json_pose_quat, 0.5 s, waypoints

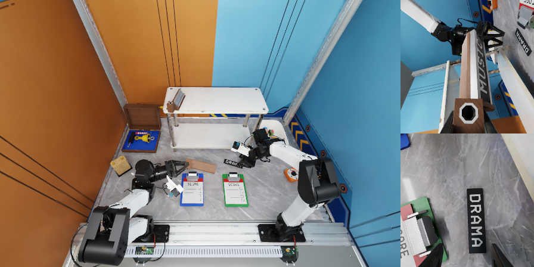R 337 -159 75, 19 49 -85, 92 -38 -2, 53. L 236 128 201, 32 -95 1, 28 9 -96, 27. Camera -143 75 863, 65 -1 -76, -1 -100 1
{"right": {"position": [0.337, -0.159, 0.075], "rotation": [0.156, -0.801, -0.533, -0.221], "gripper": 0.053}, "left": {"position": [0.236, 0.128, 0.201], "rotation": [0.219, -0.011, 0.704, -0.675], "gripper": 0.027}}

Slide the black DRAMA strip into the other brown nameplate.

{"right": {"position": [0.341, -0.179, 0.053], "rotation": [0.139, -0.811, -0.526, -0.214], "gripper": 0.054}, "left": {"position": [0.236, 0.129, 0.201], "rotation": [0.222, -0.012, 0.703, -0.675], "gripper": 0.000}}
